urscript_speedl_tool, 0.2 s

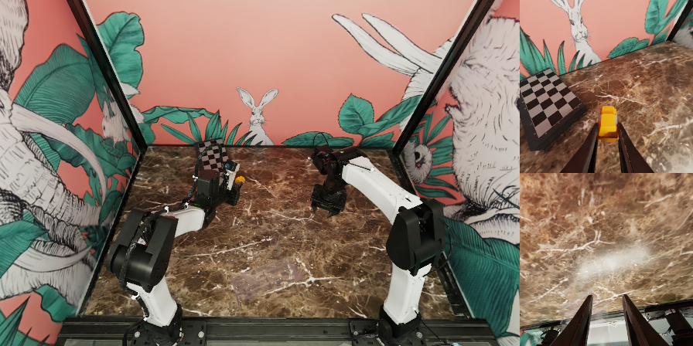R 214 746 450, -6 100 -5, 93 4 -37, 41. L -70 757 574, 45 44 78, 87 -1 -50, 25. Camera 878, 1 77 64, 100 -2 0

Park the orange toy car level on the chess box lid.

speedl(in_tool([-0.011, -0.003, -0.001, 0.12, 0.21, -0.70]), a=5) # right
rq_move(146) # right
speedl(in_tool([0.002, -0.126, 0.043, 0.62, 0.16, -0.22]), a=5) # left
rq_move(202) # left
